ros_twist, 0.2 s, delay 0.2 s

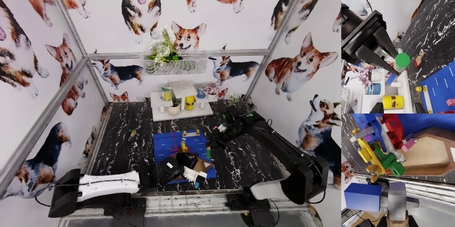R 207 -120 211, -7 63 -77, -39 -73 -56, 16. L 140 -38 237, 52 -81 -25, -36 6 -93, 32. Camera -145 74 863, 66 -1 -75, -3 -100 -2

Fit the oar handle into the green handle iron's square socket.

right_twist: {linear: {x: -0.017, y: 0.027, z: 0.015}, angular: {x: 0.07, y: 0.05, z: 0.06}}
right_gripper: {position: 0.000}
left_twist: {linear: {x: 0.002, y: 0.001, z: 0.001}, angular: {x: -0.02, y: 0.01, z: -0.01}}
left_gripper: {position: 0.032}
